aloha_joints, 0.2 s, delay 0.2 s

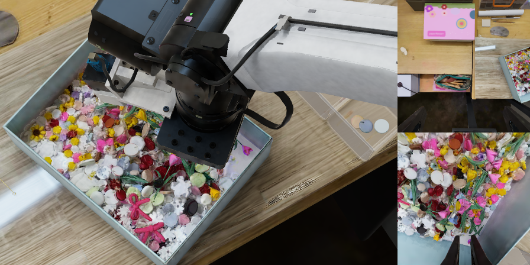R joints 31 104 70 -54 0 -10, 283 -58 50, 2 2 -100, 65 -76 0, 15. L joints 14 77 98 -84 6 11, 273 278 312, 46 2 -89, 2 -100 -1, 95. Camera 58 74 844, 27 -15 -95, -50 -87 0
[0.242, 1.344, 1.709, -1.470, 0.101, 0.196, 1.00, 0.538, 1.822, 1.222, -0.937, -0.005, -0.171, 0.16]

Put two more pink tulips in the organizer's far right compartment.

[0.242, 1.344, 1.709, -1.470, 0.101, 0.196, 1.00, 0.552, 1.832, 1.209, -0.901, 0.006, -0.147, 0.17]
